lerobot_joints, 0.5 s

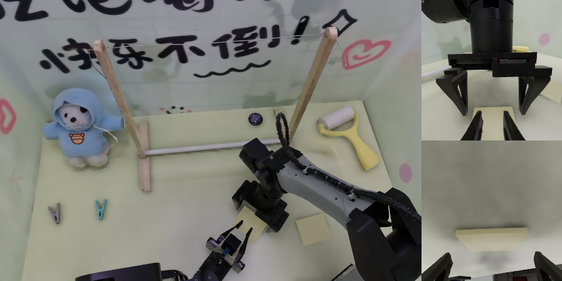R joints 30 99 59 -57 -19 71, 198 -133 32, -26 22 -94, -67 -74 1, 93. L joints -82 122 34 81 -40 -4, 165 -102 68, 74 -67 -10, -67 -74 -1, 25. Camera 32 -18 852, 43 -2 -90, -7 -100 -1
{"right_j1.pos": 30.2, "right_j2.pos": 98.8, "right_j3.pos": 59.3, "right_j4.pos": -57.1, "right_j5.pos": -18.7, "right_j6.pos": 71.5, "right_grip.pos": 100, "left_j1.pos": -82.1, "left_j2.pos": 122.2, "left_j3.pos": 34.2, "left_j4.pos": 80.6, "left_j5.pos": -39.8, "left_j6.pos": -4.0, "left_grip.pos": 27}

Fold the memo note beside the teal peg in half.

{"right_j1.pos": 30.2, "right_j2.pos": 98.8, "right_j3.pos": 59.3, "right_j4.pos": -57.1, "right_j5.pos": -18.7, "right_j6.pos": 71.5, "right_grip.pos": 100, "left_j1.pos": -85.0, "left_j2.pos": 100.7, "left_j3.pos": 30.5, "left_j4.pos": 47.8, "left_j5.pos": -44.3, "left_j6.pos": -19.1, "left_grip.pos": 26}
